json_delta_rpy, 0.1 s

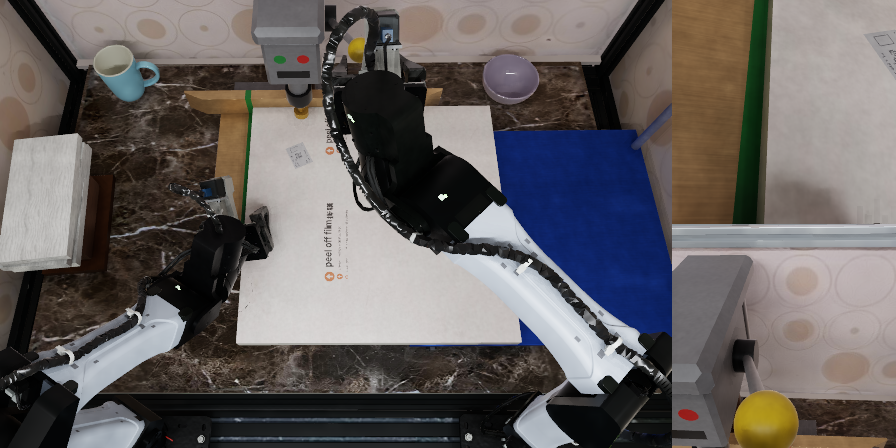R 425 -51 422, 97 6 -24, 6 -100 -1, 63. L 353 147 124, 83 -15 -53, 1 -96 28, 61. Camera -6 -15 942, 39 1 -92, 0 -100 -1

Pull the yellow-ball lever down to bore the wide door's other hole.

{"right": {"position": {"x": 7.6, "y": 1.1, "z": 0.8}, "rotation": {"roll": 0.2, "pitch": -0.2, "yaw": -0.1}, "grip": 0.67}, "left": {"grip": 0.65}}
